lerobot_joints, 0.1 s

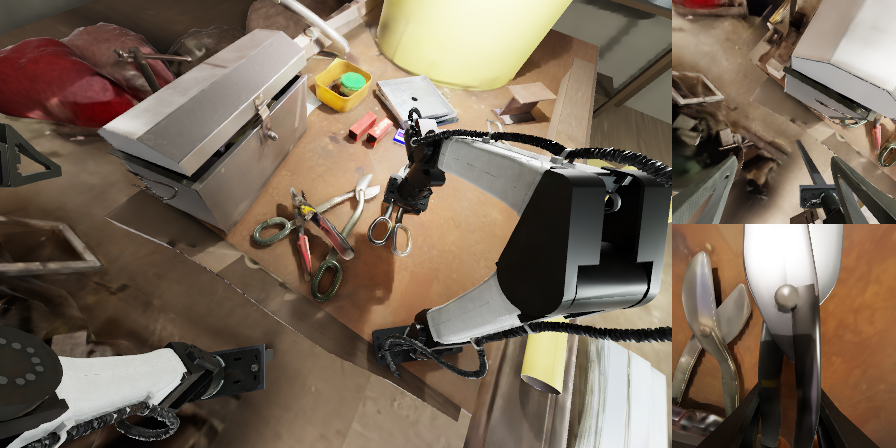R joints -3 98 66 -51 -1 24, 323 -235 68, 12 1 -99, -45 -89 -6, 47. L joints 40 91 109 -87 18 37, 281 387 304, 46 -2 -89, -2 -100 1, 94. Camera 34 15 574, 44 -15 -89, -13 -99 10
{"right_j1.pos": -3.0, "right_j2.pos": 97.8, "right_j3.pos": 65.6, "right_j4.pos": -51.1, "right_j5.pos": -0.9, "right_j6.pos": 23.9, "right_grip.pos": 50, "left_j1.pos": 39.5, "left_j2.pos": 91.0, "left_j3.pos": 109.1, "left_j4.pos": -87.0, "left_j5.pos": 17.9, "left_j6.pos": 37.3, "left_grip.pos": 100}

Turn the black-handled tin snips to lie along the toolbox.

{"right_j1.pos": -2.5, "right_j2.pos": 101.8, "right_j3.pos": 61.0, "right_j4.pos": -44.0, "right_j5.pos": 3.2, "right_j6.pos": 30.2, "right_grip.pos": 2, "left_j1.pos": 39.5, "left_j2.pos": 91.0, "left_j3.pos": 109.1, "left_j4.pos": -87.0, "left_j5.pos": 17.9, "left_j6.pos": 37.3, "left_grip.pos": 100}
